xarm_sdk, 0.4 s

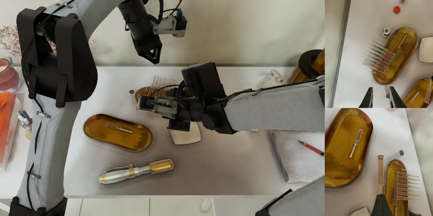R 302 2 80, 46 61 -64, 85 -10 52, 2. L 441 19 153, 6 -30 -95, -97 -24 1, 25. Camera -81 -2 573, 62 0 -78, 0 -100 0
right.set_servo_cartesian([301.8, 2.2, 80.1, 141.2, -34.6, 107.7])
right.set_gripper_position(21)
left.set_servo_cartesian([441.0, 19.4, 153.3, 179.3, -18.0, -76.0])
left.set_gripper_position(233)

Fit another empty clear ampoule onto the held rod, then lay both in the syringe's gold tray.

right.set_servo_cartesian([288.9, 70.6, 76.2, 162.6, -38.4, 85.9])
right.set_gripper_position(4)
left.set_servo_cartesian([446.2, 20.7, 155.3, 179.5, -19.2, -76.0])
left.set_gripper_position(243)
